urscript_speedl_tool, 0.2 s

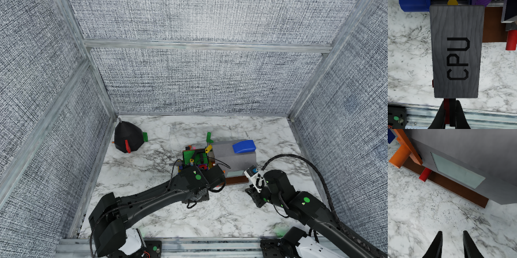R 256 766 299, -37 78 50, 81 1 59, 26. L 19 756 265, -2 98 21, 99 -1 12, 11. Camera 900, 2 78 63, 100 -3 0

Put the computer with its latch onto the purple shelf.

speedl(in_tool([0.000, 0.000, 0.000, 0.00, 0.00, 0.00]), a=5) # right
rq_move(182) # right
speedl(in_tool([0.003, 0.006, 0.000, -0.01, 0.00, 0.00]), a=5) # left
rq_move(255) # left
